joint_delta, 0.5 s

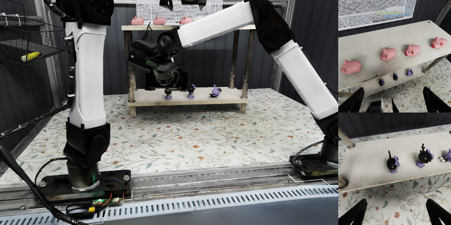R joints 62 129 109 -50 53 65, 351 75 141, 79 -19 -58, -23 -97 0, 93. L joints -48 97 117 -53 -22 -14, 356 14 405, 80 -31 -51, -36 -93 0, 93. Camera -445 175 364, 92 -12 -37, -13 -99 0

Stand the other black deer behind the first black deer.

done
